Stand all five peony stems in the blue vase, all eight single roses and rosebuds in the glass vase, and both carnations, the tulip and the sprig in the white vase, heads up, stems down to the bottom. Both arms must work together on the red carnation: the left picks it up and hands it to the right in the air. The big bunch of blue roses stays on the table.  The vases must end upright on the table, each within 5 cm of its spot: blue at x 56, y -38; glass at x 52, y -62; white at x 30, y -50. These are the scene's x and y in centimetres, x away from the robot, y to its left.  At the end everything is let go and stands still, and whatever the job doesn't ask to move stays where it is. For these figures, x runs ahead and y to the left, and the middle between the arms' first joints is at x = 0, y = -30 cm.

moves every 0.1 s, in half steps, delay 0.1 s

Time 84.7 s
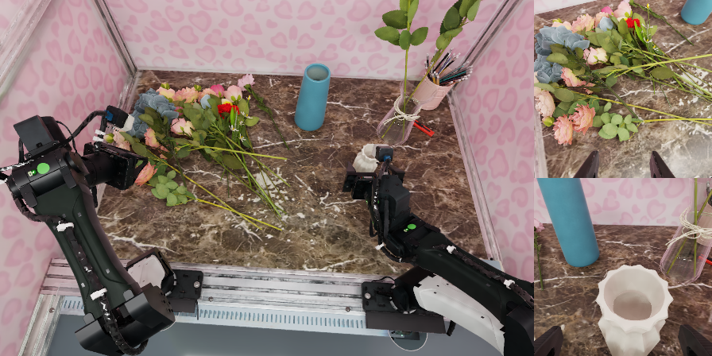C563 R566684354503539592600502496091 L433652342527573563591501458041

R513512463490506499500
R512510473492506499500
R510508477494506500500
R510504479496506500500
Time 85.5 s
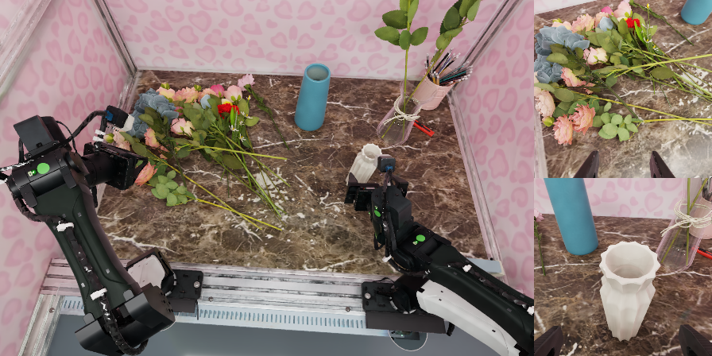C563 R566684346504542591600499496091 L433652342527573563591501458041

R509498491498506502500
R510498497498506504500
R508496497500504504500
R506494500502504504500
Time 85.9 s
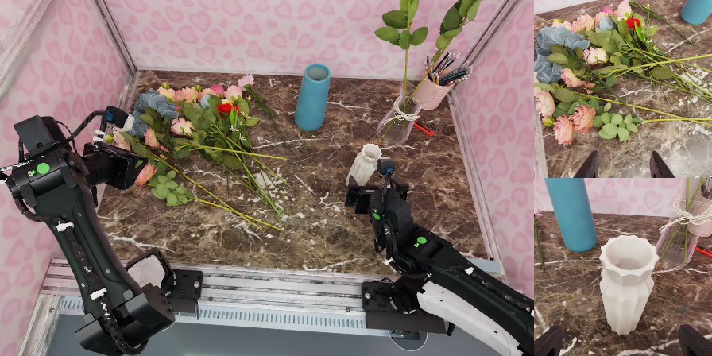C563 R567685345505543590600498495091 L433652342527573563591501458041

R504492500502504504500
R504494500
R504496500
R502494500
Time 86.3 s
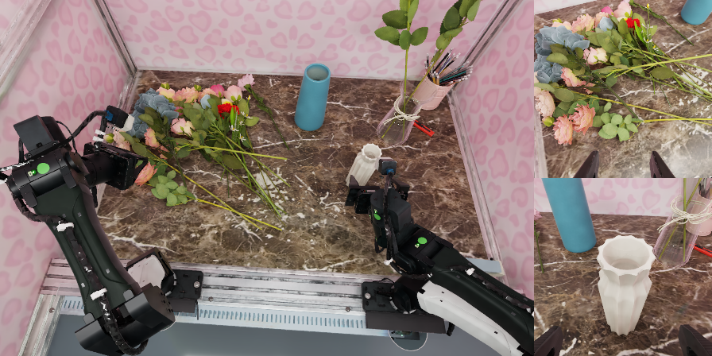C563 R567684345506543590600500494091 L433652342527573563591501458041

R500494500
R500496502
R498496502
R498496502
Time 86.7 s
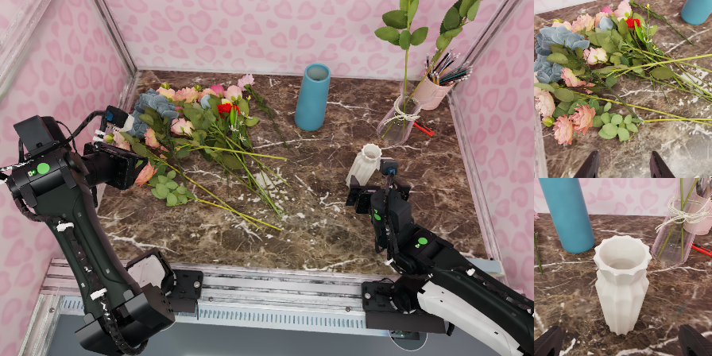C563 R568684345506543590600500493091 L433652342527573563591501458041

R498496502
R498496502
R498496500
R498496500
R498496500
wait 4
L504502506496492498500
L509506511492486497500
L512512521486472495500
L510518527479458494500
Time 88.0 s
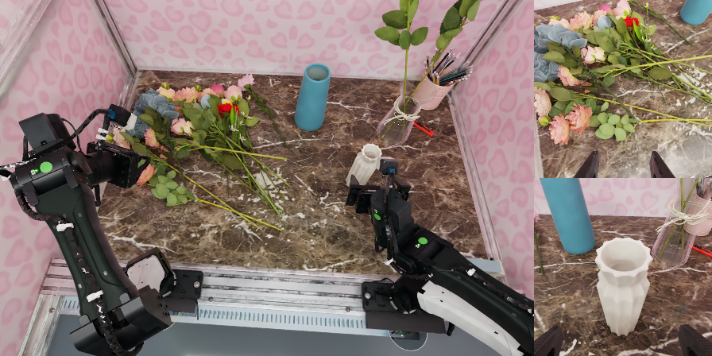C563 R567684345506543590600500493091 L435652343527575560592498460041

L506520532477446492500
L501522536475438492500
L495524541475432492495
L493522543475430492495
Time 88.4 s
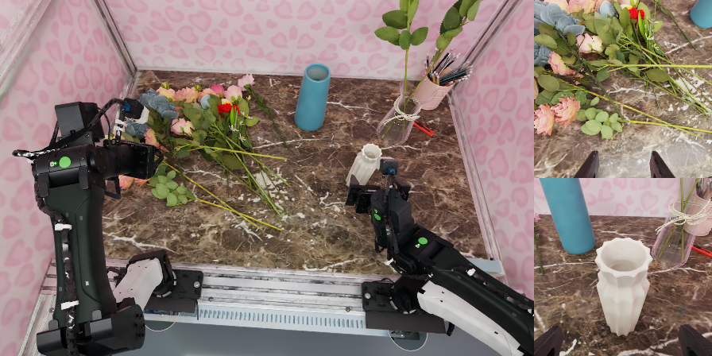C563 R567684345506543590600500493091 L440655345521581555596492475040

L493518545477430492495
L495508544481432493500
L499502542483434493500
L501498540483434493500
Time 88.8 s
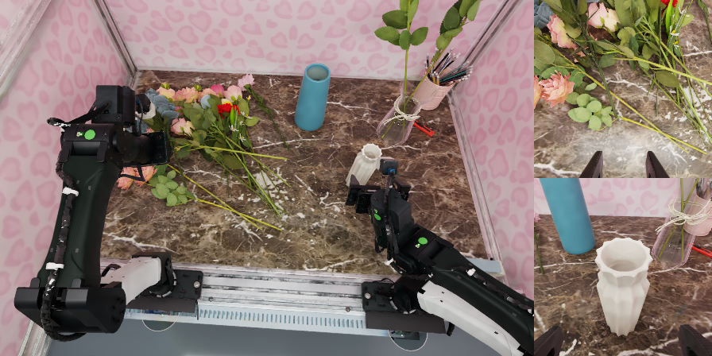C563 R567684345506543590600500493091 L443661352511590543599485507034

L503504536481436493500
L504512530477436494500
L506514526475438494500
L508514523475438494500
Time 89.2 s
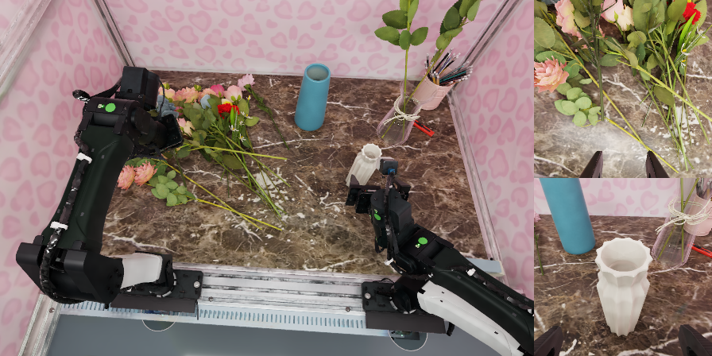C563 R567684345506543590600500493091 L447663359505594534592482534034

L508514523476440496495
L508516519474442496495
L510516519474442496500
L509516517472442496500
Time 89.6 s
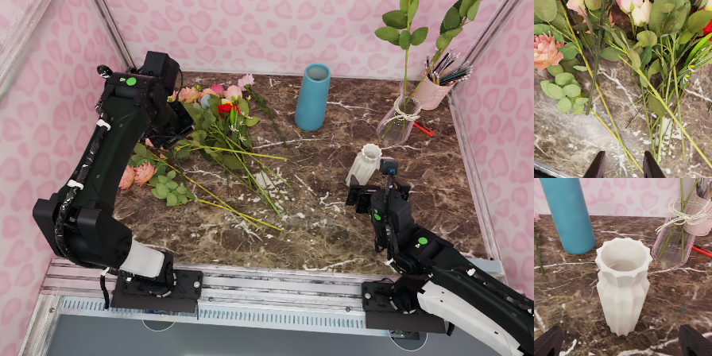C563 R567684345506543590600500493091 L450666364503597523579484559030

L511518515472444496500
L513518513469444494500
L515520511469446494495
L519520509467446493495
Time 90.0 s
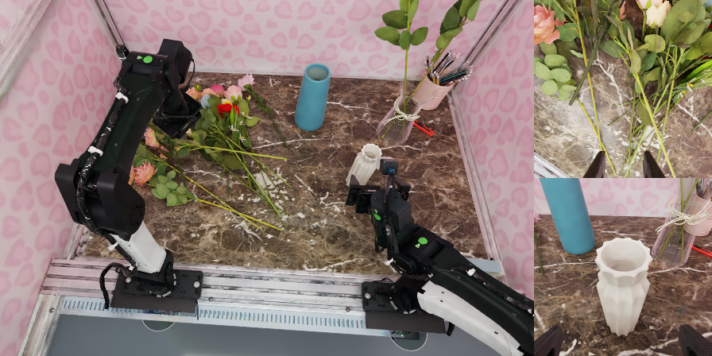C563 R567684345506543590600500493091 L453669370503599512560489579028

L521538514467448495500
L521556518467452495500
L515550509474464498500
L510552505482476499500
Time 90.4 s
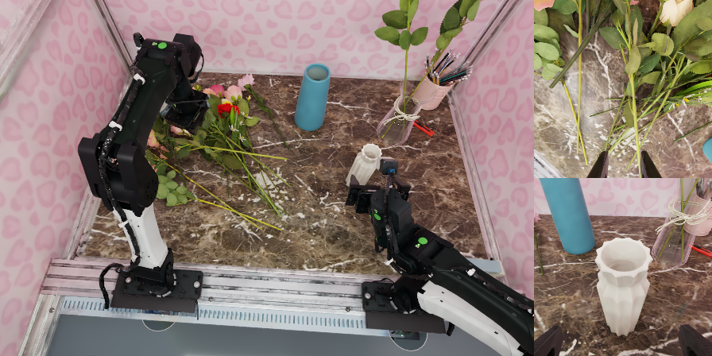C563 R567684345506543590600500493091 L457677375506600499541498591026

L504542504490484501500
L503544508494490502500
L501550508492494505500
L501548508492496505500
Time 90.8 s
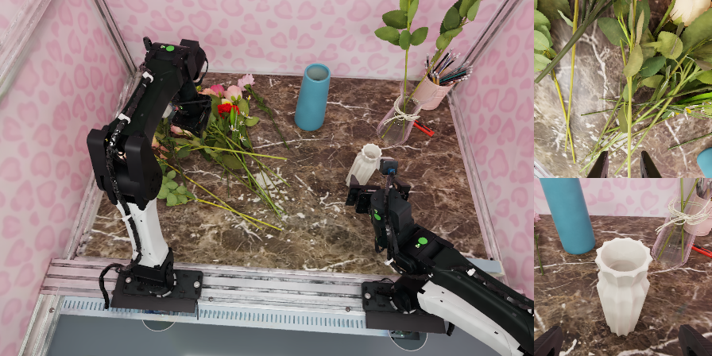C563 R567684345506543590600500493091 L458680377508600499536498593026

L500538504492496505500
L498534500492498505500
L498530498492498505500
L498534496492498505500
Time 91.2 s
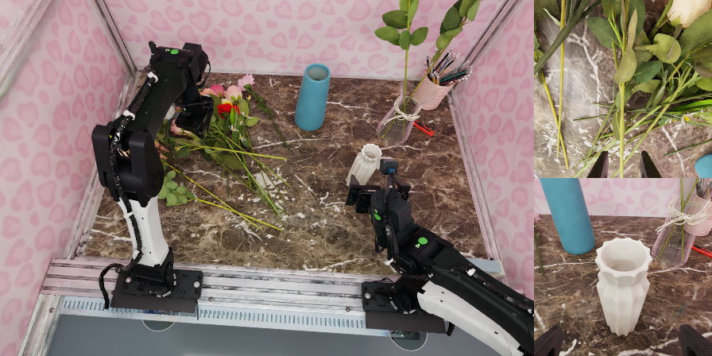C563 R567684345506543590600500493091 L458685379508600499535498594026

L496536496490498507500
L496536496490498507500
L496532496490498507500
L495526492492498507500
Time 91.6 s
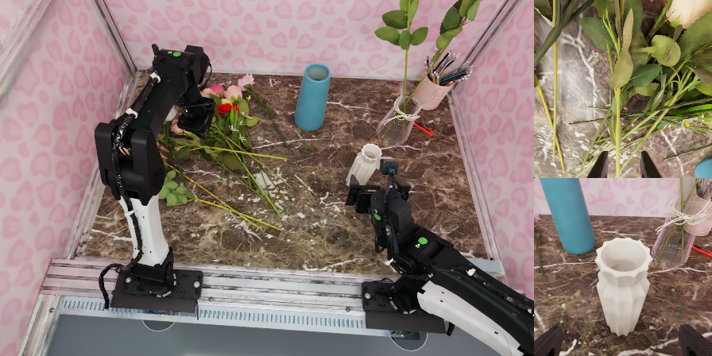C563 R567684345506543590600500493091 L459687381508600499535498594026

L495520488492498507500
L495518486492498505500
L495514488492500507500
L495514486492500507500
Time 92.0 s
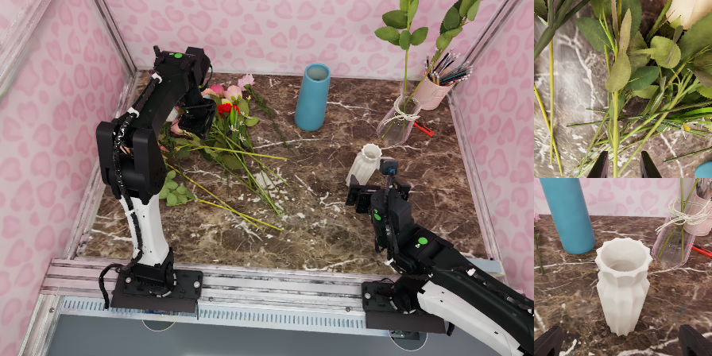C563 R567684345506543590600500493091 L459689381508600499534498594026

L495512488492500505500
L493510489492500505500
L491508493494498504500
L493504492494500504500
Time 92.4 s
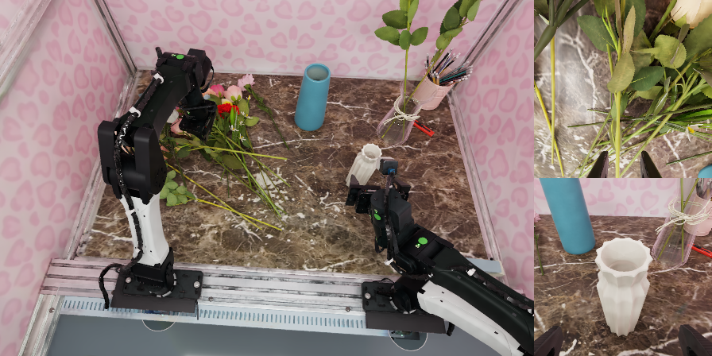C563 R567684345506543590600500493091 L459690380508600497535500594026

L496502494
L498500496
hold
L500496502
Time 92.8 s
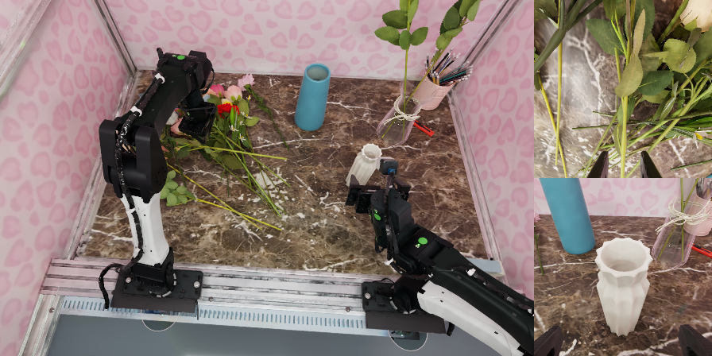C563 R567684345506543590600500493091 L458691379506600494534503594026

L500496504
L500496504
L500496504
L502508502
L504520500
L506536500
L506544498
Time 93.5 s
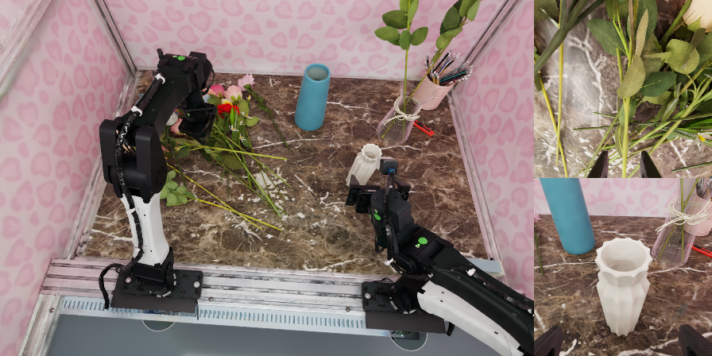C563 R567684345506543590600500493091 L458692378505600493534505594026

L508538501506498498500
L507524508508498497500
L507516510508498497500
L507512511510498497500
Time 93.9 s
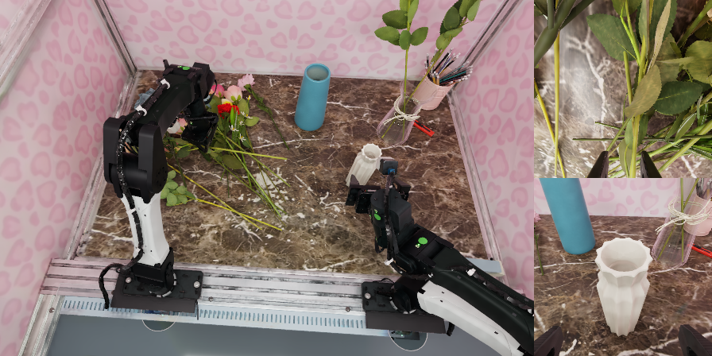C563 R567684345506543590600500493091 L458698377505600492534506594026

L506516506508500497500
L506518504506500498500
L504510506506500498500
L504508506506500498500
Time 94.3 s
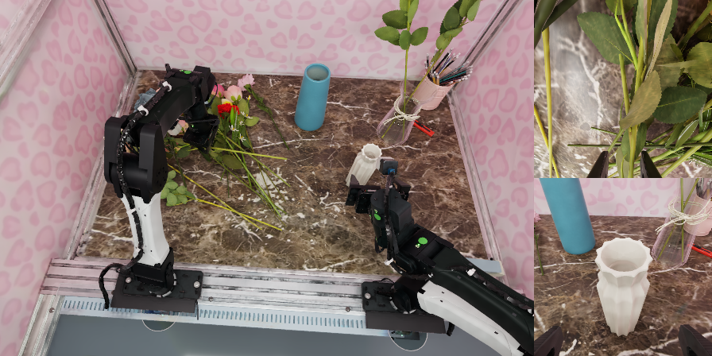C563 R567684345506543590600500493091 L458701377505600493534505594026

L504512504
L504510502
L504506502
L504504504
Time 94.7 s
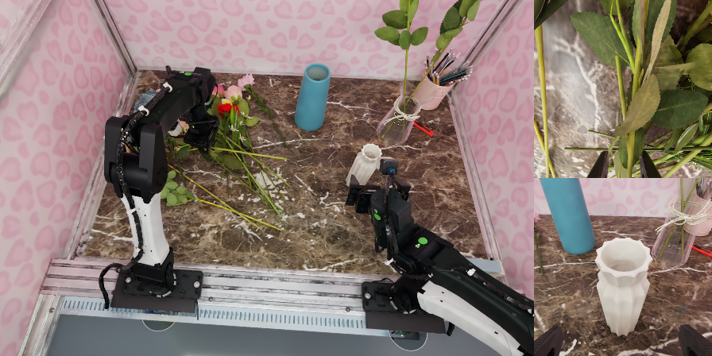C563 R567684345506543590600500493091 L458702378505600493534504594026

L504504502
L504504502
L504502500
hold
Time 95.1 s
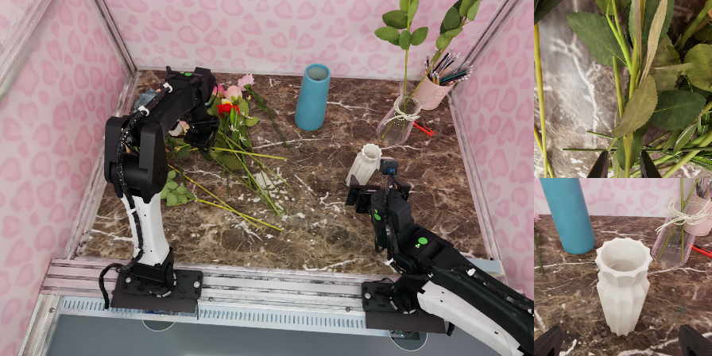C563 R567684345506543590600500493091 L459703378506600494534504594026

hold
L502496502
L502494502
L502494500
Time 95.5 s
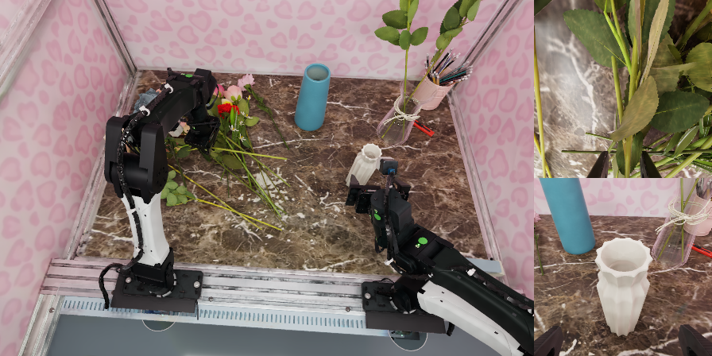C563 R567684345506543590600500493091 L459703378506600494535504594026

L502494500
L502494500
L500494500502498498474
L500494500502500498474
L500494500502500500492
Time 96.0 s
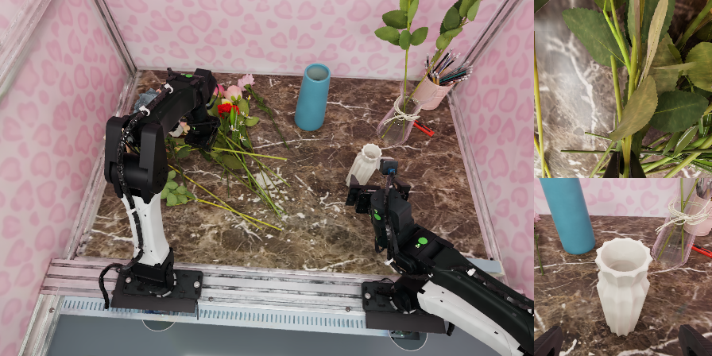C563 R567684345506543590600500493091 L459703378506600494534503594005

hold
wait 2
L507496510
L514494519
L528480528
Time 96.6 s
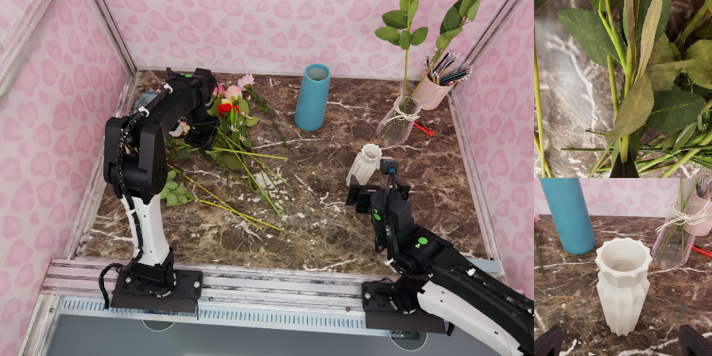C563 R567684345506543590600500493091 L460702378507600496534502594001

L539474531500500504500
L541478515495498508500
L536486495491498513500
L521494486487496515500
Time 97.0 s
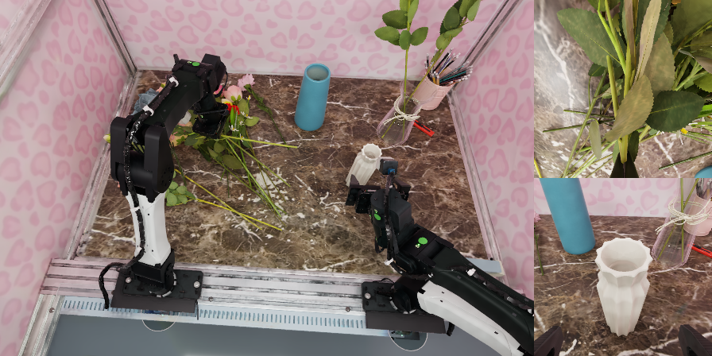C563 R567684345506543590600500493091 L467695384508600502535496593000

L509498487489496515500
L497508492489496513500
L490516495491496511500
L490520497491498511500
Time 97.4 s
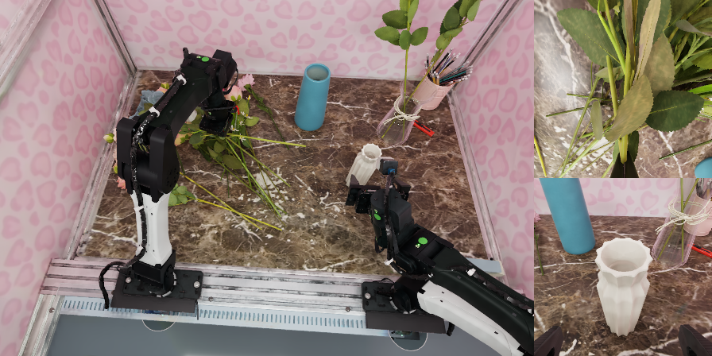C563 R567684345506543590600500493091 L470691382505600500534498594000

L490522501493498509500
L490522501493500509500
L492522503493500509500
L494518502494500506500
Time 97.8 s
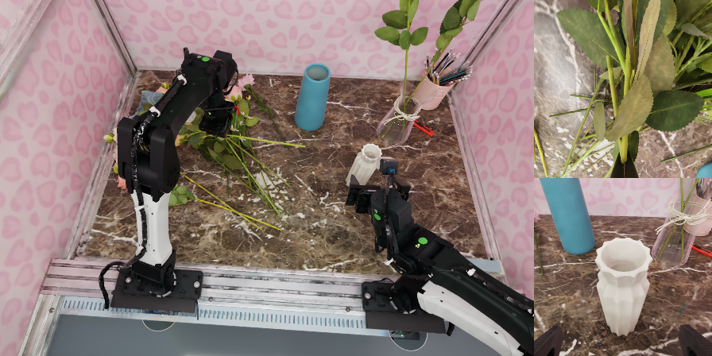C563 R567684345506543590600500493091 L470692382503600499534500594000

L496510502
hold
hold
hold
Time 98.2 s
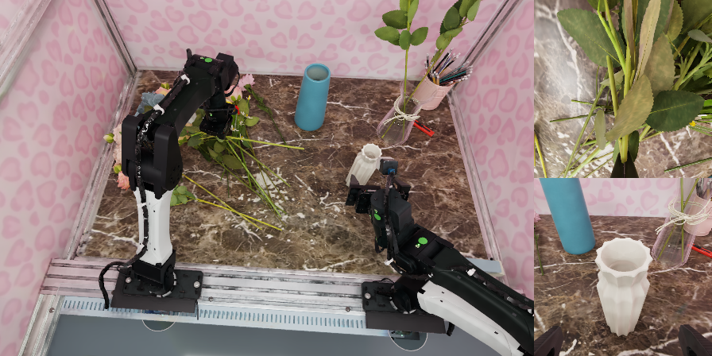C563 R567684345506543590600500493091 L469694382501600497534503594000

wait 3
L508498499
L514496499
L524494500
L530496498
L528500498
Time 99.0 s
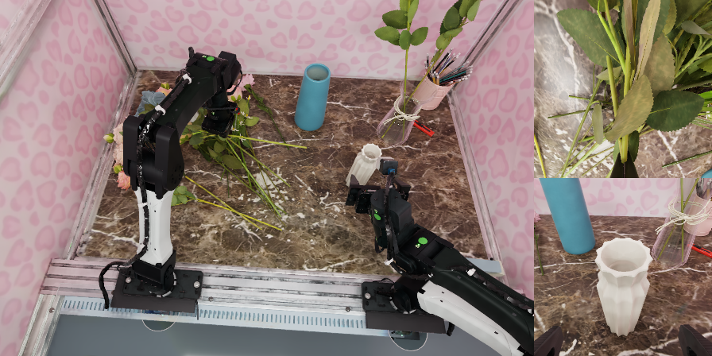C563 R567684345506543590600500493091 L472692382501600498534502594000

L522502494
L516502495
L516500497
L514500497
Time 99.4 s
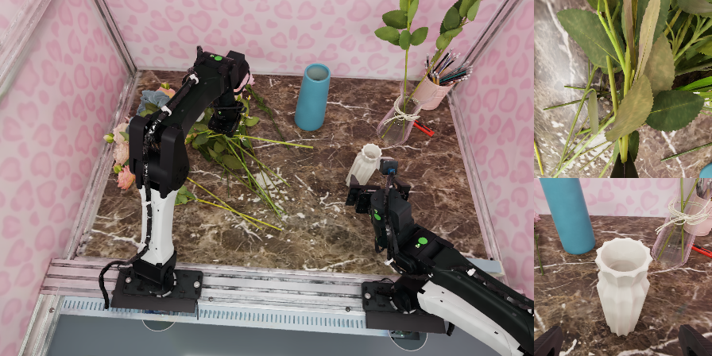C563 R567684345506543590600500493091 L476692382501600498535502594000

L514502497
L514502495
L510504497
L506504498
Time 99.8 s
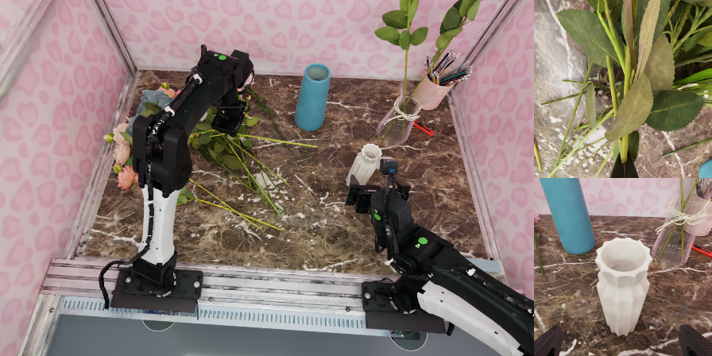C563 R567684345506543590600500493091 L478691382501600498534502594000

L502506498
L500506498
L500506498
L500504498
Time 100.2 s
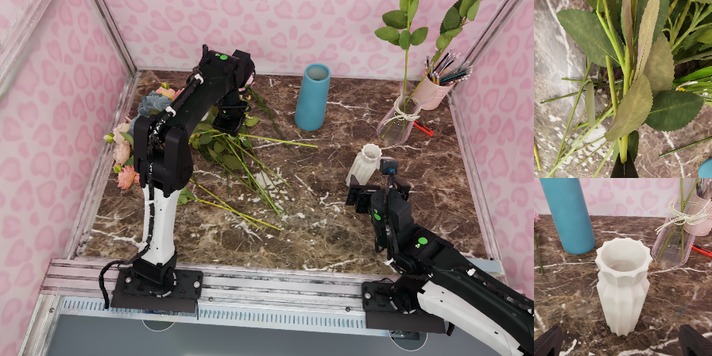C563 R567684345506543590600500493091 L478691382501600498534502594000

L500504498
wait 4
L500494498500500502500
L498486498
L496474496502500506500
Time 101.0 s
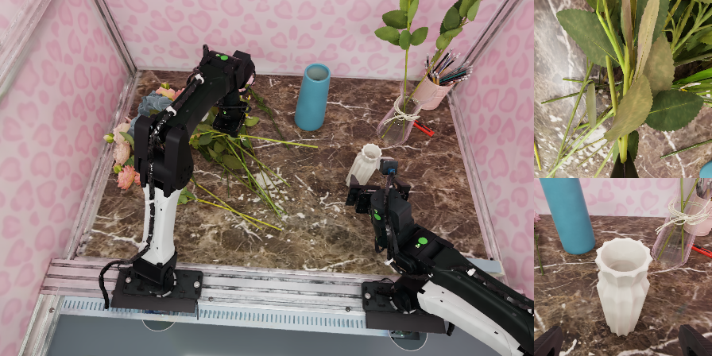C563 R567684345506543590600500493091 L478692382501600497534503594000

L494464496503500510500
L494462494503500512500
L491462493503500514500
L489474489501500512500
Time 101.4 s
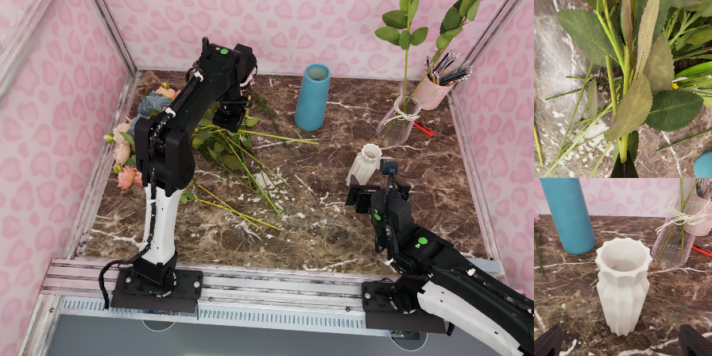C563 R567684345506543590600500493091 L478685382497600500534501594000

L487482489499500510500
L489492493499500508500
L494494496
L496498498
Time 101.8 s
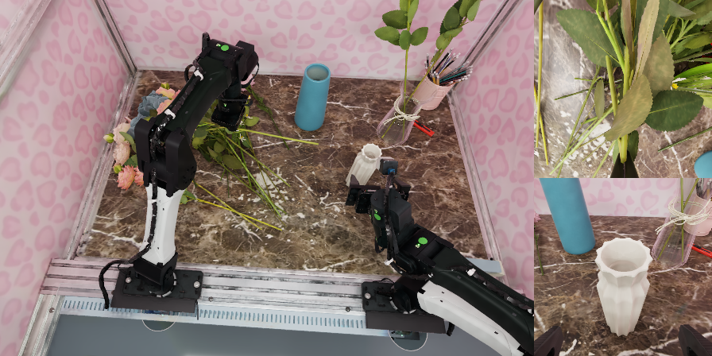C563 R567684345506543590600500493091 L477683381494600499534502594000

hold
hold
hold
hold
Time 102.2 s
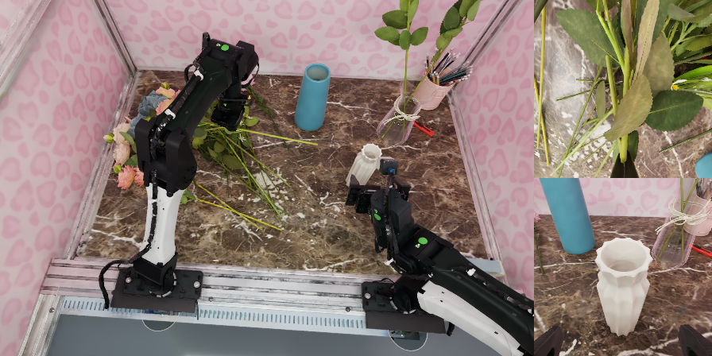C563 R567684345506543590600500493091 L477683381493600499534503594000

hold
hold
hold
L506488504506506504500
L513474509514510505500
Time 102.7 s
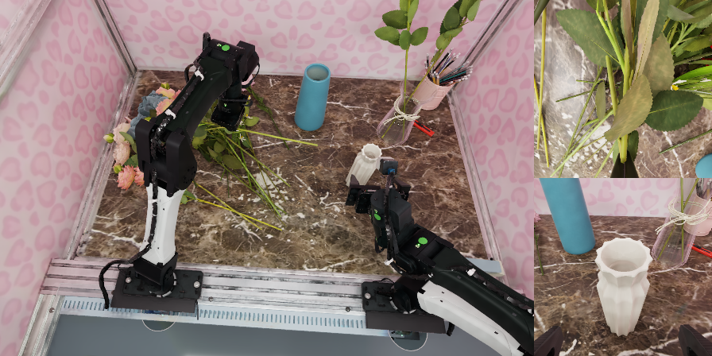C563 R567684345506543590600500493091 L476683381492600500534503594000

L523454516525520510500
L528440520535526513500
L530426526541530517500
L528418530546532519500
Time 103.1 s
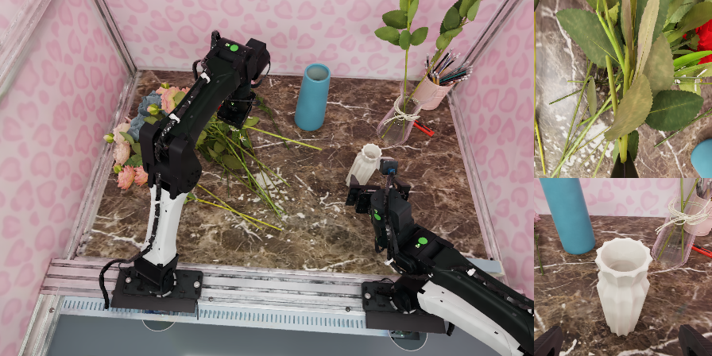C563 R567684345506543590600500493091 L481679382487599510542496591000

L527402538553532516500
L525398540555532514500
L525392540557532514500
L527386540557532514500
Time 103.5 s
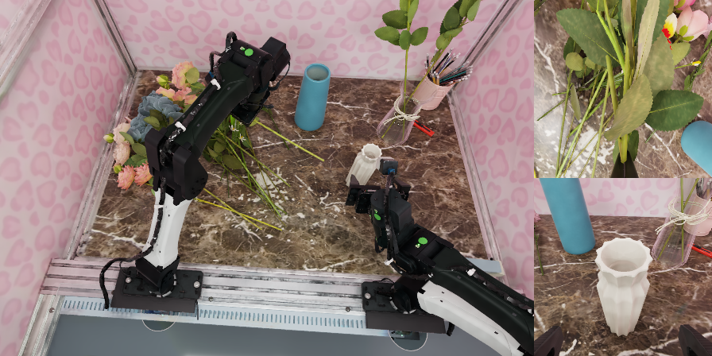C563 R567684345506542590600500493091 L487669386481592533560484579000

L529386540559534513500
L529386542559534513500
L529384542559534513500
L529382544559532513500
